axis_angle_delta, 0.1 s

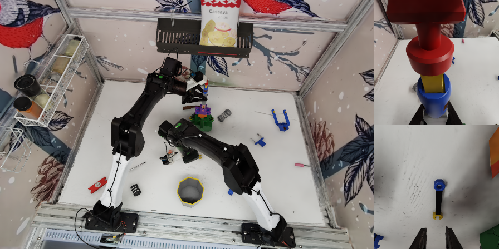R 287 11 63, 11 -25 -96, 91 42 -1, 20. L 488 -24 231, -1 -92 -39, -100 2 -1, 18. Camera -92 14 935, 53 3 -85, 8 -100 1

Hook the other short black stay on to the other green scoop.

right position: 0.3 0.1 -2.3; rotation: 0.59 -0.41 -0.70 1.2; gripper: 2.1
left position: 0.0 0.0 0.0; gripper: 0.5
